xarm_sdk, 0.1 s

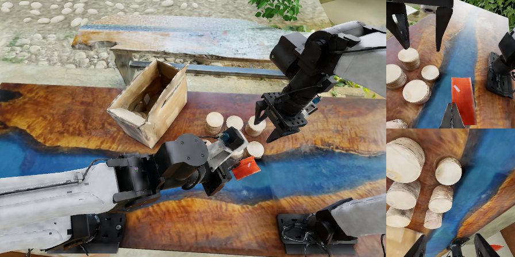R 232 -165 142, -19 25 -95, -93 -35 9, 58. L 138 -75 150, 25 -85 -46, -91 -36 18, 1. Camera 12 27 580, 46 0 -89, 0 -100 1
right.set_servo_cartesian([232.1, -164.5, 142.3, 174.4, 17.3, -71.3])
right.set_gripper_position(525)
left.set_servo_cartesian([137.7, -75.4, 149.6, 158.9, -60.2, -49.8])
left.set_gripper_position(10)

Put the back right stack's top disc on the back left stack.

right.set_servo_cartesian([274.0, -184.4, 118.3, 178.0, 12.3, -68.9])
right.set_gripper_position(594)
left.set_gripper_position(0)
